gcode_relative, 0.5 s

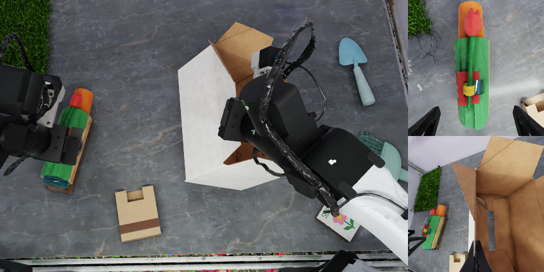R 289 -86 243, 66 34 -66, 5 -91 -42, 3. L 267 241 121, 29 -8 -96, -20 -98 2, 91. Camera 0 -2 850, 36 -6 -93, -2 -100 5

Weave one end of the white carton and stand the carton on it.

T1 G91 G1 X-23.6 Y50.9 Z-16.2 A-18.8 B0.4 C1.7 S0.0
T2 G91 G1 X-0.2 Y-1.0 Z0.0 A0.0 B0.0 C0.0 S91.1
